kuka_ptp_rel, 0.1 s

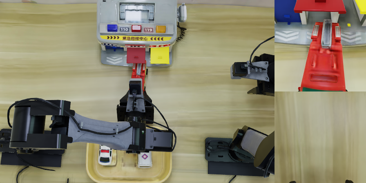R joints -21 74 60 -84 -19 -113, 178 -314 137, -1 37 -93, 100 1 0, 55. L joints -90 107 60 -42 -57 -93, 148 1 63, 84 0 -54, 2 -100 4, 41. Camera -87 -10 1053, 24 1 -97, 4 -100 0

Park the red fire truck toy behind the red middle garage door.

R: GRIP(55.1)
L: PTP_REL {A1 0.02, A2 -0.09, A3 -0.04, A4 0.03, A5 0.00, A6 0.06}
L: GRIP(0.0)
